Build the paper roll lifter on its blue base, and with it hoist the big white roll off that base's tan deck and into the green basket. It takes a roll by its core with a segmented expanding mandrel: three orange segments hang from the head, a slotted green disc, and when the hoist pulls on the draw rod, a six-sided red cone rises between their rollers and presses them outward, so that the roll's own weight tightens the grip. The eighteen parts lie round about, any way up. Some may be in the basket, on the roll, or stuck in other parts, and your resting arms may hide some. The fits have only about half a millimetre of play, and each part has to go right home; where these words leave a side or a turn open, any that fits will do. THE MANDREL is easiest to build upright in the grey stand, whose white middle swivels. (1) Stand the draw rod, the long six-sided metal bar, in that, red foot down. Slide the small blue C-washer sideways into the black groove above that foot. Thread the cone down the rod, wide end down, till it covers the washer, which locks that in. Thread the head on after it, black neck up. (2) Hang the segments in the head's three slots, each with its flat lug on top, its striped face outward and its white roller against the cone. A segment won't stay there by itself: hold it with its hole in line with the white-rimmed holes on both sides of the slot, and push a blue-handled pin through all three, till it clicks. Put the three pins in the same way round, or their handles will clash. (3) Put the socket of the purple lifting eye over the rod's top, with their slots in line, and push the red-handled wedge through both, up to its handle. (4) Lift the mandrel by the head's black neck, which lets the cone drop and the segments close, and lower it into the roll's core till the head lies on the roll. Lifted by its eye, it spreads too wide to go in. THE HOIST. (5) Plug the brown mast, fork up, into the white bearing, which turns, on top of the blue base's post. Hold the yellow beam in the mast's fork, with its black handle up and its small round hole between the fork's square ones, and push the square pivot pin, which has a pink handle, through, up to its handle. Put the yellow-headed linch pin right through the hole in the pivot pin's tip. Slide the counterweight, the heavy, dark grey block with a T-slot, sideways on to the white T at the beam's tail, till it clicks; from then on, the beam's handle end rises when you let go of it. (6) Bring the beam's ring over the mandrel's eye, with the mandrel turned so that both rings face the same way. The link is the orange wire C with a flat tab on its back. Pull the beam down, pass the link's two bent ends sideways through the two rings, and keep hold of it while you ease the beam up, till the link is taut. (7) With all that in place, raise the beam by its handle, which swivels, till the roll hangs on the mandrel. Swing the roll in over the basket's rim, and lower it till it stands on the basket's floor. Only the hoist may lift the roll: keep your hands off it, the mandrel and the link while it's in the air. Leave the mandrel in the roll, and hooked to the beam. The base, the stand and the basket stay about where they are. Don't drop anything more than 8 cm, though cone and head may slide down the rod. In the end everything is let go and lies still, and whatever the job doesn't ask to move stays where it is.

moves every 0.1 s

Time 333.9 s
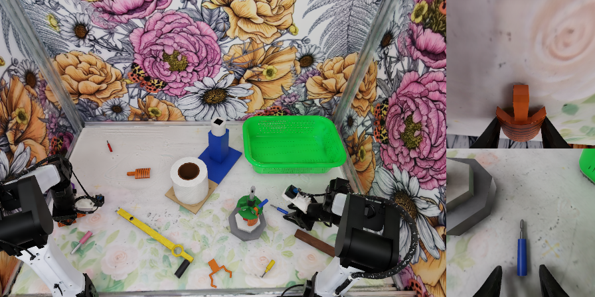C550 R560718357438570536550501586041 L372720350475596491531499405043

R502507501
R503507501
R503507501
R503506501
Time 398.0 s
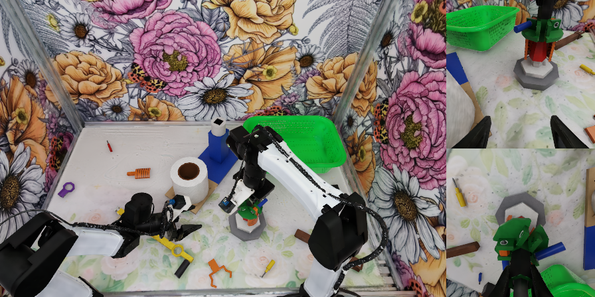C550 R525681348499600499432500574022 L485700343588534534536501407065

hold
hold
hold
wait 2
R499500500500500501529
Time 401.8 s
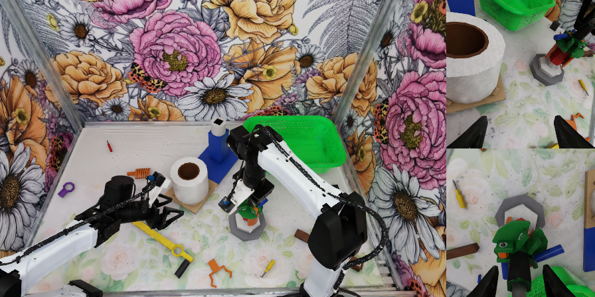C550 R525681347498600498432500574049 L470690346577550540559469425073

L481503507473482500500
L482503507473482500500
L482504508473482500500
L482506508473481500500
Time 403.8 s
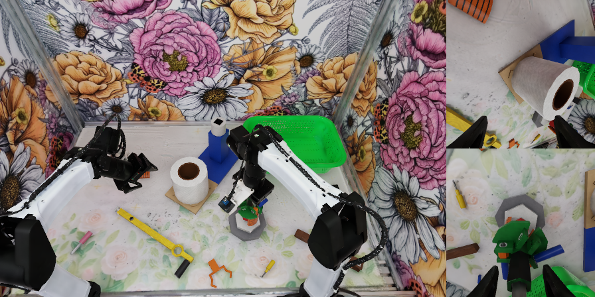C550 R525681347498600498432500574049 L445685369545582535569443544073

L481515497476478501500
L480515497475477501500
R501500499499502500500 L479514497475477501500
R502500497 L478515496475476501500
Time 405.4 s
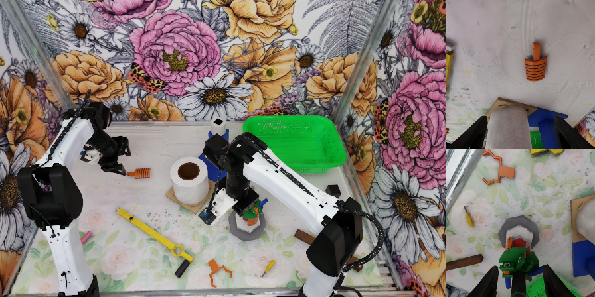C550 R513675337496600499432499573049 L421692388526596510498490599073

R501503498 L495525518490489500500
R501504499 L497521513492492500500
R501504499 L500523511493495500500
R501504499 L504523510494497500500
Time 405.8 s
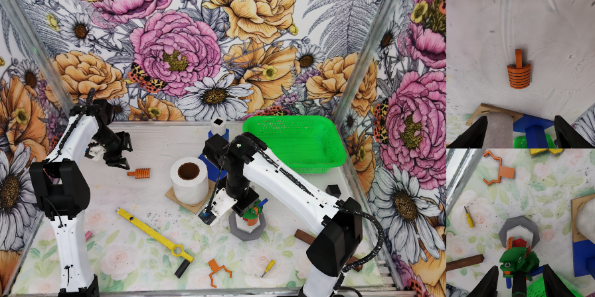C550 R513675337497600498432499574049 L421696397525596513492489599073

R501504499 L506524512495499500500
R500504499 L507525509495499500500
R500504500 L506521501494499500500
R500503500 L506521491491499500500
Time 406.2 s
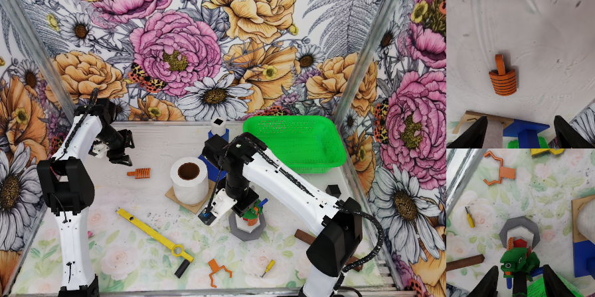C550 R513675336497600498432499574049 L420700403525596515492486599073

R501503501 L506521485489499500500
R501503501 L506523483488500500500
R500503501 L506525481488500500500
L506526479487500500500
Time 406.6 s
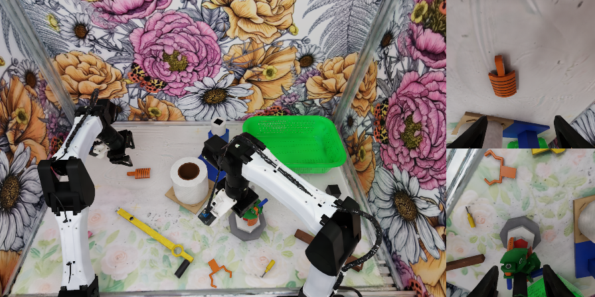C550 R513675336498600498432500574049 L420700403525596515492487599073

L506527478486500500500
L506526477486500500500
L506525478486500500500
L506525478487500500500
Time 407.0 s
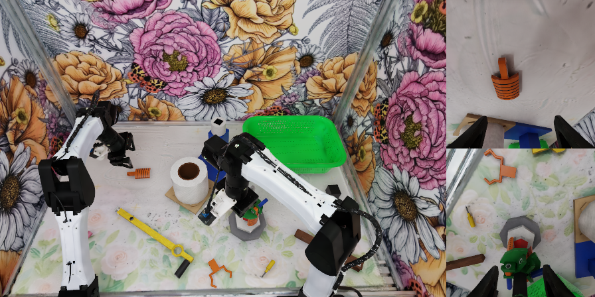C550 R513675336498600498432500574049 L420702402525596513492489599073

L506523479487500500500
L506521480488500500500
L506519481489500500500
L506519481489500500500
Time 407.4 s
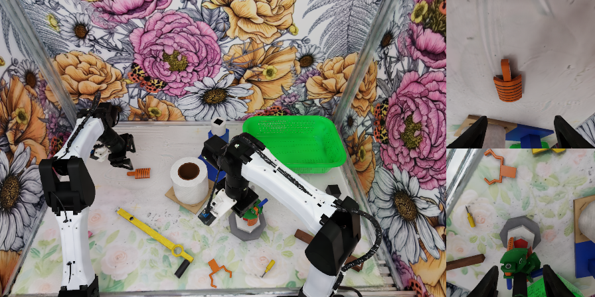C550 R513675336498600498432500573049 L421704401525596512492490599073

L505517483490500500500
L503512488492499500500
L500505491495499500500
L499501495
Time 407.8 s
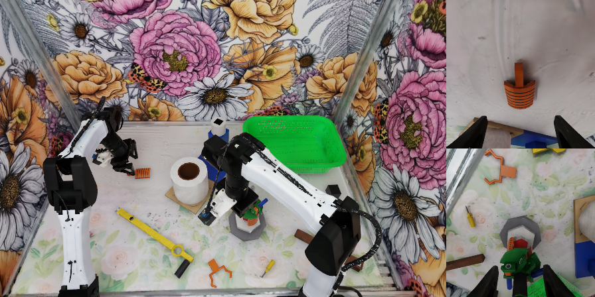C550 R513675336498600498432500573049 L422708397526597504492498600073

L499499497
L499498499
L499498500
L499497500
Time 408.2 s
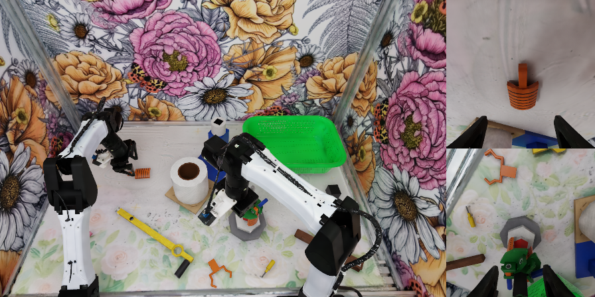C550 R513676336498600498432501573049 L422708397526597503491500600073

L500498501
L499498501
L499498501
L499498501
L500498501
L500498501
L500498501
L500498501
L500498501
L500498501
L500498501
L500498501
L502505509504499500500
L504511517507499500500
L503511517507498500500
L505513512505499500500
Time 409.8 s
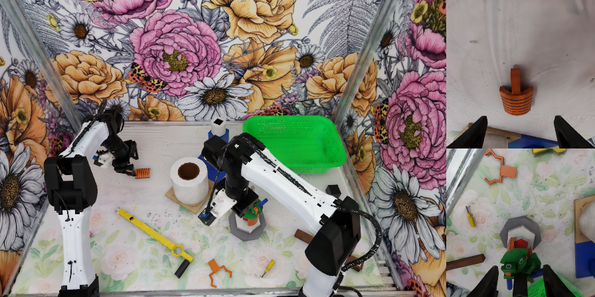C550 R513676336498600498432501573049 L422711399526596506490496599073

L507515506
L508517502500500500500
L507511502
L506508504
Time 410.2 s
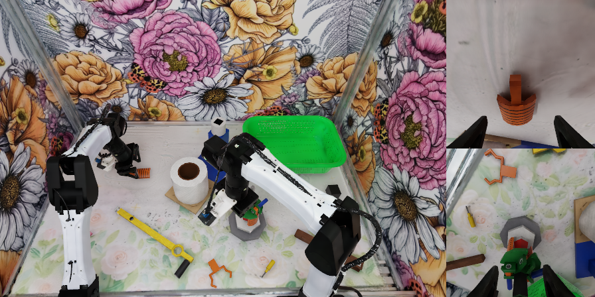C550 R513676336498600498432501573049 L423715399526596506490496599073

L505510501500500500500
L505511499
L505510499499501500500
L505511498
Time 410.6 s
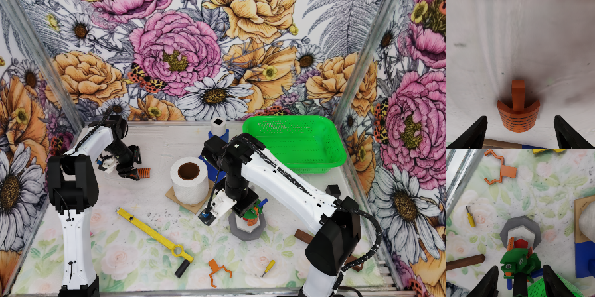C550 R513676336498600498432501573049 L424717398526597505489497599073

L505510498498501501500
L504509498
L504506500
L503506500
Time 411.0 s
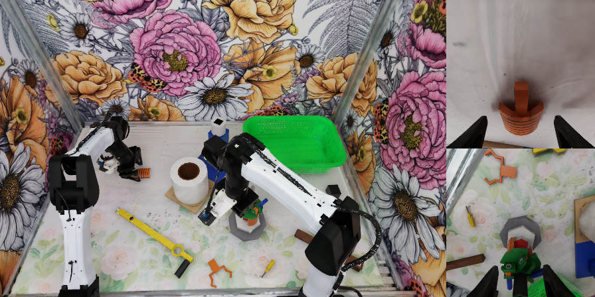C550 R513676336498600498432501573049 L424718397525597505490498599073

L503506500
L503506500
L503506500
L503506500
L502506500
L500505501
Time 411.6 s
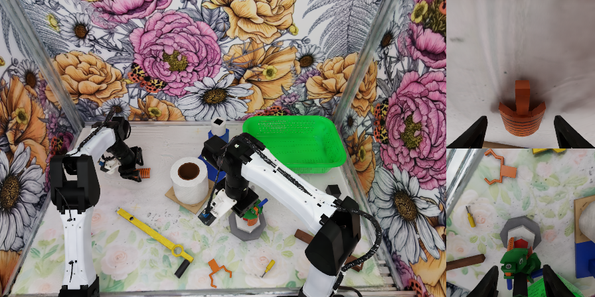C550 R513676336498600498432501573049 L425719397525597504490499600073

L499504501
L499501502
L499498502
L499497502
L500498502
L500498502
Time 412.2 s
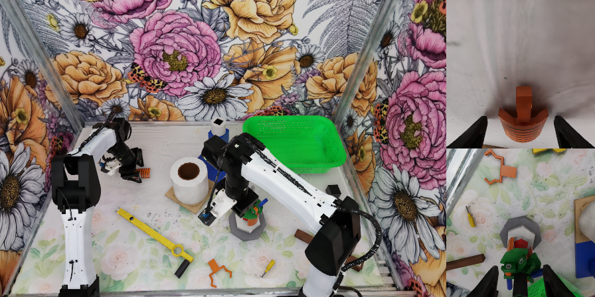C550 R513676336498600498432501573049 L425720397525597503490499600073

L499498502
hold
hold
hold
hold
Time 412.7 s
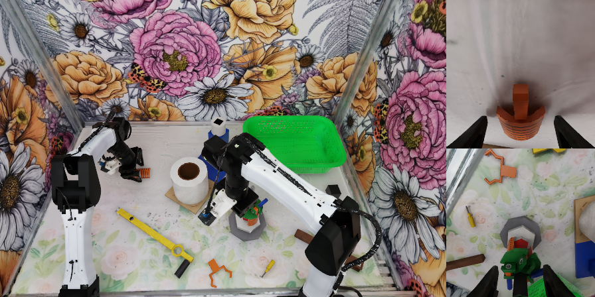C550 R513676336498600498432501573049 L425720398525597504490499600073

L500500500500500500460
L500500499500500500460
L500500499500500500460
L500500499500500500460
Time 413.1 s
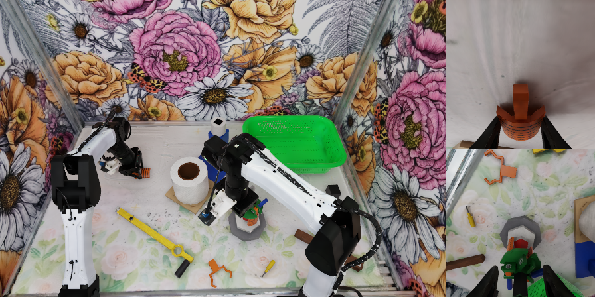C550 R513676336498600498432501573049 L425720398525597504490499600043

L500500499500500500460
L500500499500500499460
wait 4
R499494513505505501491
R498489526510510502491
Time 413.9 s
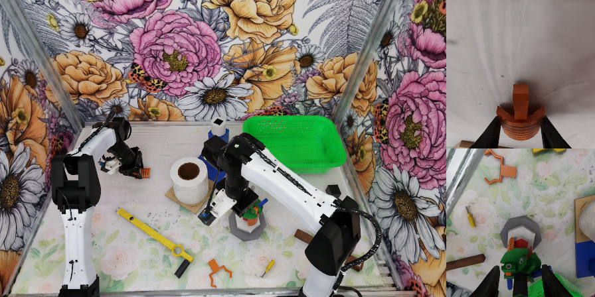C550 R513675337499600498433500574043 L425720398525597504490499600043

R494481536514514504495
R491473540516517507500
R493471540516520508500
R495472538515521508500
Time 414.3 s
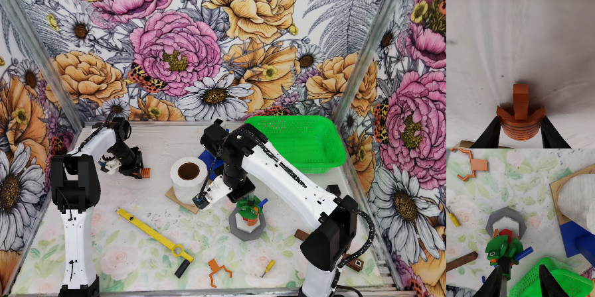C550 R511670345495599510443489581041 L425720398525597504490499600043

R499475535513522508500
R501477534513523508500
R504478532512524508500
R506478531512525508500
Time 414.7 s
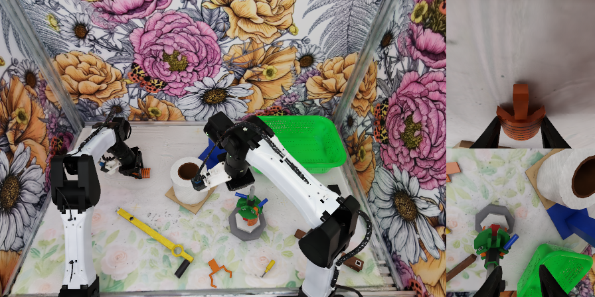C550 R511664353492598521464478591041 L425720398525597504490498600043

R507479530512524509500
R508481529512524508500
R510487526510524507500
R511490524509524506500
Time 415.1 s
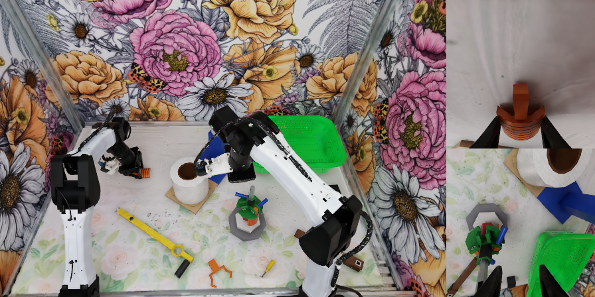C550 R514662358494596526483473595041 L425720398525597504490499600043

R512490523510524507500
R513489523510524507500
R515489522511524507500
R516486521512525507500
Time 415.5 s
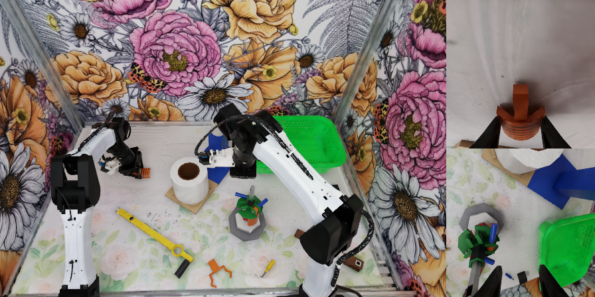C550 R519663362499595531507470595041 L425720398526597504490499599043

R517486520512525507500
R518483518513525508500
R519482517513525508500
R520482516514525508500
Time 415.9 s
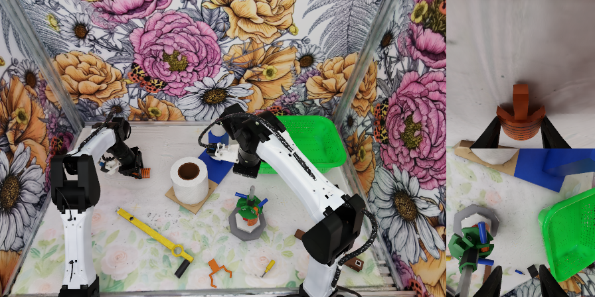C550 R523664365504594533526467591041 L425720398526597504490499599043

R520483516514525508500
R521484515514524508500
R521485515514525508500
R522485515514525508500
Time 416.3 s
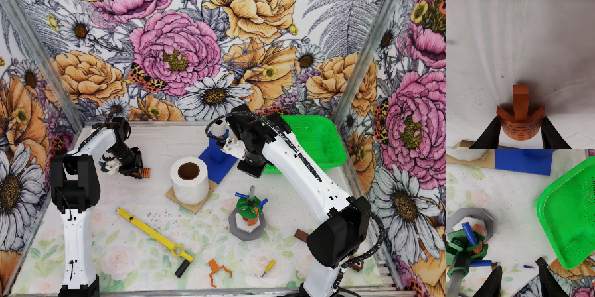C550 R530665367509593536549464579041 L425720398526597504490499599043

R522485514515525507500
R523486513515525507500
R523487512515525507500
R524487511516526507500
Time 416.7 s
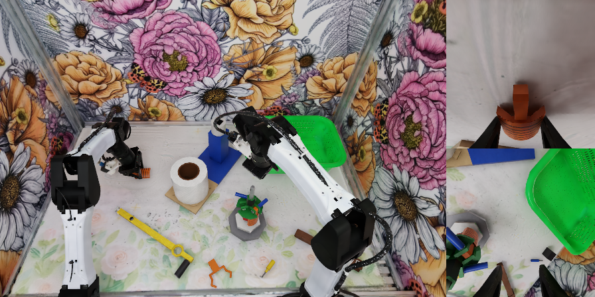C550 R535667368515592537564463567041 L425720398526597504490499599043

R525488511516526507500
R525488511517526507500
R526488511518527507500
R526489510518527506500
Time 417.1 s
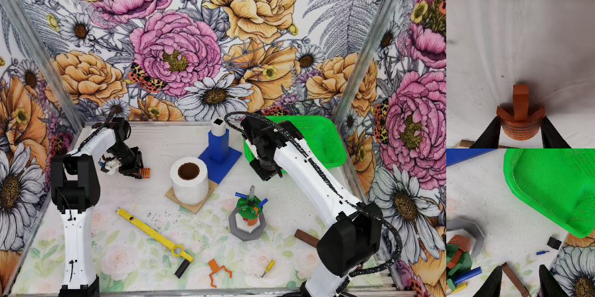C550 R542669368521590538579461548041 L425720398526597504490499599043

R527489509519528506500
R528490509519528506500
R529491509520529506500
R529491508520529506500
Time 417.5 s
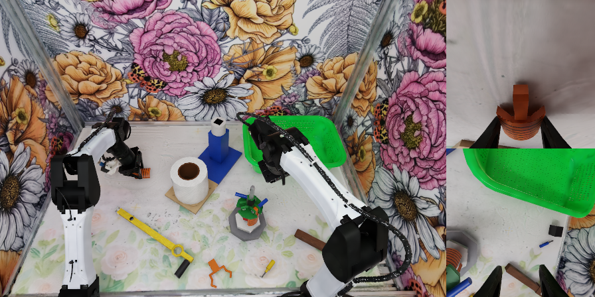C550 R551673366529588538590461520041 L425720398526597504490499599043

R528492508521529505500
R528493507521529505500
R528494506522529505500
R529494506522529504500
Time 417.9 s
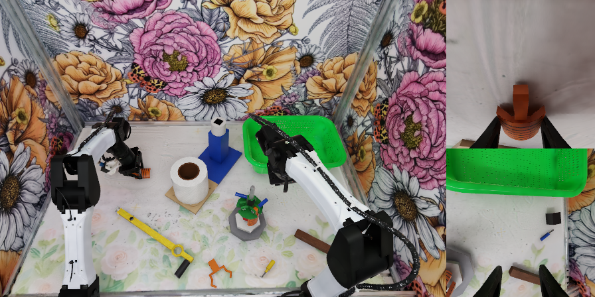C550 R558676365536586537593463496041 L425720397526597504490499600043

R529494506523529504500
R529494506524529504500
R529495505525528503500
R529495505525528503500
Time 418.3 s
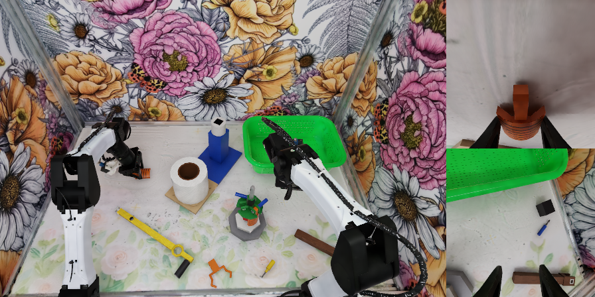C550 R566681362544582535588467466041 L425720397526597503490499600043

R528496505526528503500
R528497506527528503500
R527499507528527502500
R527500508529527502500
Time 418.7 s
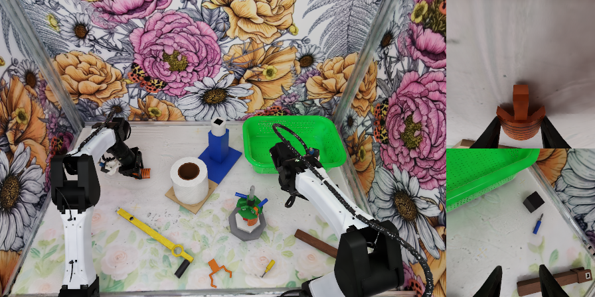C550 R573687360551579534577476441041 L425720397526597503490499600043

R523499514531525504500
R519499519533524505500
R517506518531521505500
R516513514528519504500
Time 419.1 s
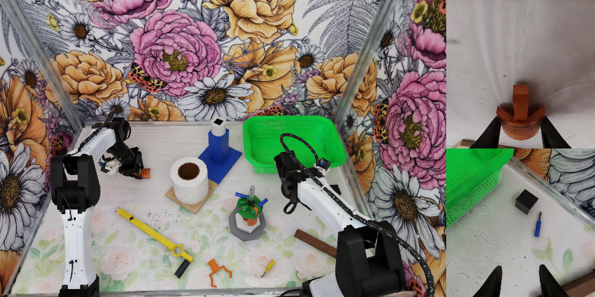C550 R578696359555576536564490424041 L425720397526597503490499600043

R516519509525518504500
R514510511522514503500
R514507509518512501500
R514504508514509499500
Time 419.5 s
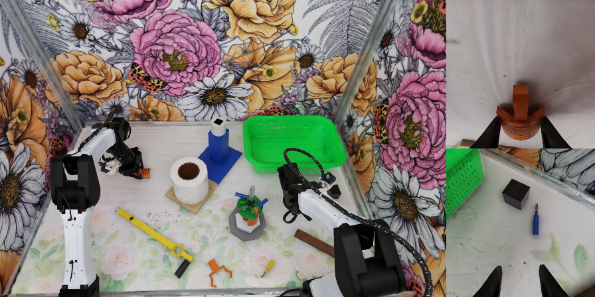C550 R581705357556575537555500416041 L425720397526597503490499600043

R513506503510507498500
R513505502508506497500
R512503503508506497500
R511501505508505497500
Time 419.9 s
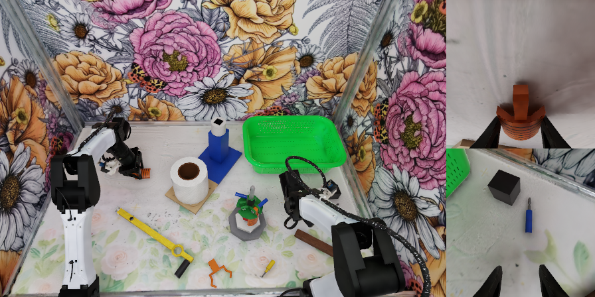C550 R583710354556575535552501415041 L425720397526597503490499600043

R510498506508505496500
R511496507506504496500
R513494507505504496500
R514494506504504495500
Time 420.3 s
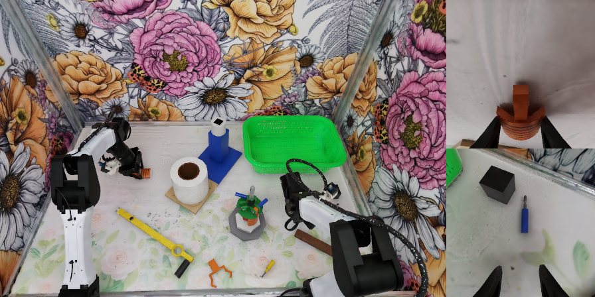C550 R584712353557575533550500413041 L425720397526597503490499600043

R514495505504504495500
R512495505503503495500
R511493506504503495500
R510492507505502495500
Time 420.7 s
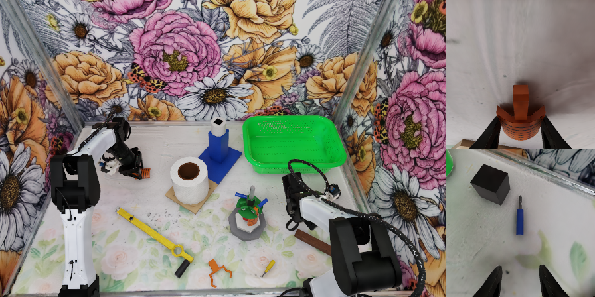C550 R585713353558575531548498413041 L425720397526597503490499600043

R509491508505502495500
R509491508505502495500
R508490508505502495500
R508490508505502495500
R507491508505501496500
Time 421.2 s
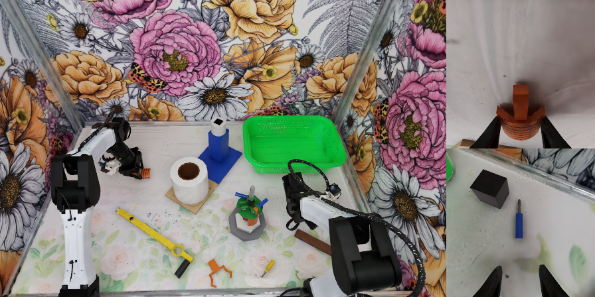C550 R587713353560573531547499412041 L425720397526597503490499600043

R505493506504501498500
R502495505503500499500
R500497503
R499497502
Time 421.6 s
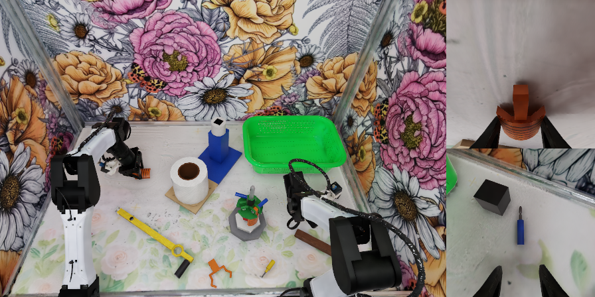C550 R588712355562571533547500412041 L425720397526597503490499600043

R499498501
R499498500
R499498500
hold
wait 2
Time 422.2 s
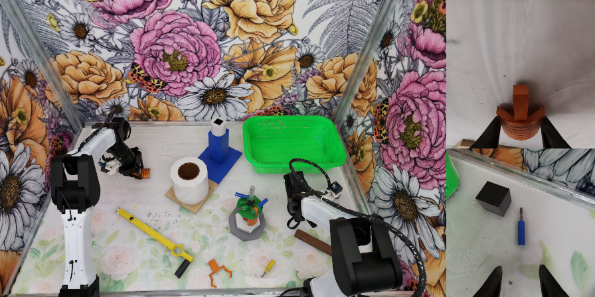C550 R588711355562571533547501412041 L425720397526597503490499600043

hold
hold
R500505513504498502500
R501508524508496504500
R501509524508496504500
